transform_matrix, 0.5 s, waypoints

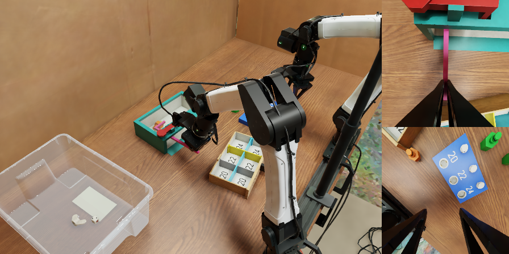R 223 -282 138, 4 8 -100, 84 -55 -1, 59. L 382 98 64, 32 -3 -95, -5 -100 1, 7. Camera -44 666 779, 46 -60 -66, -79 -61 0
right matrix: 0.547 0.836 0.045 0.223 0.832 -0.549 0.078 -0.282 0.089 -0.005 -0.996 0.138; gripper: 0.059
left matrix: 0.945 -0.053 0.321 0.382 -0.046 -0.999 -0.027 0.098 0.322 0.011 -0.947 0.064; gripper: 0.007

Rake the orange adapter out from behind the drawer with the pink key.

right matrix: 0.546 0.836 0.045 0.223 0.833 -0.548 0.076 -0.282 0.089 -0.004 -0.996 0.137; gripper: 0.060
left matrix: 0.942 -0.063 0.331 0.414 -0.062 -0.998 -0.015 0.103 0.331 -0.006 -0.944 0.058; gripper: 0.000
